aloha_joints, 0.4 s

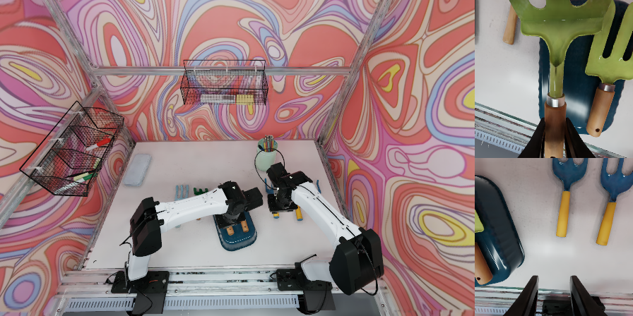R joints 22 77 62 -68 3 17, 230 -221 146, 14 0 -99, 7 -100 1, 37. L joints -65 115 101 -79 -12 -85, 185 -19 129, 15 13 -98, 33 -94 -8, 23. Camera -126 -54 899, 64 -1 -77, -1 -100 0
[-1.135, 2.009, 1.770, -1.383, -0.203, -1.482, 0.24, 0.392, 1.338, 1.087, -1.191, 0.055, 0.303, 0.39]

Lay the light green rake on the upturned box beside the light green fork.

[-1.130, 2.036, 1.650, -1.244, -0.202, -1.477, 0.09, 0.392, 1.338, 1.087, -1.191, 0.055, 0.303, 0.39]
